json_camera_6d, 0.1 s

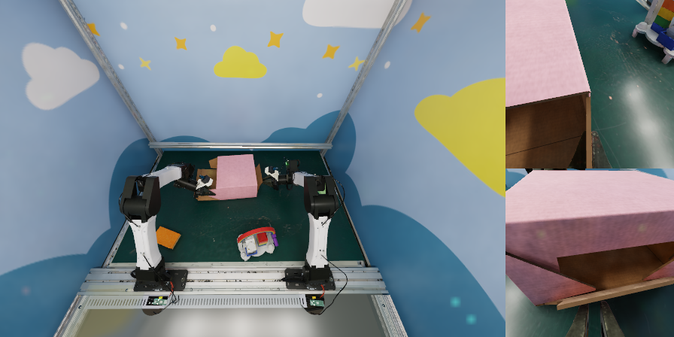R 58 73 902, -94 10 32, 12 -80 59, 10. L -207 133 834, 86 40 31, -12 75 -65, 3. Camera 800, 2 -63 -78
{"right": {"position": [0.058, 0.073, 0.902], "rotation": [-0.311, -0.597, -0.740, 0.121, -0.797, 0.592], "gripper": 0.010}, "left": {"position": [-0.207, 0.133, 0.834], "rotation": [0.493, -0.526, -0.694, -0.119, 0.749, -0.652], "gripper": 0.003}}

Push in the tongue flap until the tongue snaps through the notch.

{"right": {"position": [0.009, 0.058, 0.870], "rotation": [-0.241, -0.567, -0.787, 0.081, -0.820, 0.566], "gripper": 0.010}, "left": {"position": [-0.200, 0.135, 0.833], "rotation": [0.499, -0.511, -0.700, -0.131, 0.753, -0.644], "gripper": 0.000}}
